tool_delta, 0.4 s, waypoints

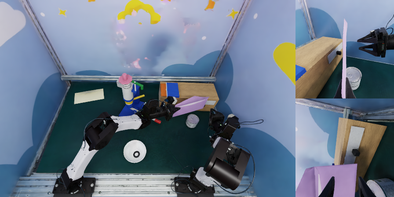R 400 719 487, 2 24 97, 16 96 -25, 39. L 194 695 498, 95 7 31, 31 -1 -95, 1. Camera 880, 2 77 63, 100 -2 0

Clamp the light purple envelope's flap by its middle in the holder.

R501499500500500499501 L522502493498503501499
